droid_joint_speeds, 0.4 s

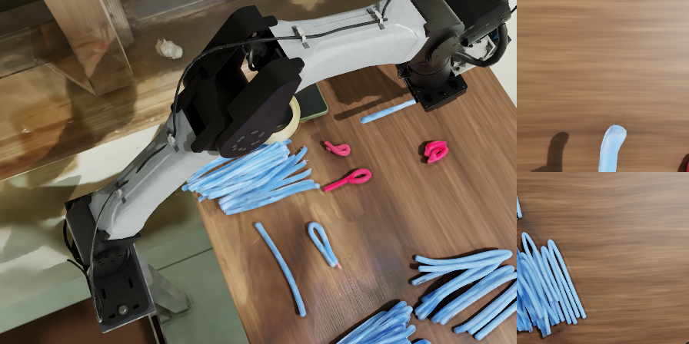R joints -14 78 99 -83 -5 -10, 280 -272 313, 48 -3 -88, -3 -100 1, 92. L joints 5 139 122 -51 3 5, 561 262 56, 38 -2 -93, -1 -100 2, 4. Camera 154 4 758, 13 32 -94, 92 -38 0

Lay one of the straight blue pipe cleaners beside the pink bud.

[0.00, 0.00, 0.00, 0.00, 0.00, 0.00, 0.00, 0.01, 0.24, 0.30, -0.08, 0.00, -0.01, 1.00]
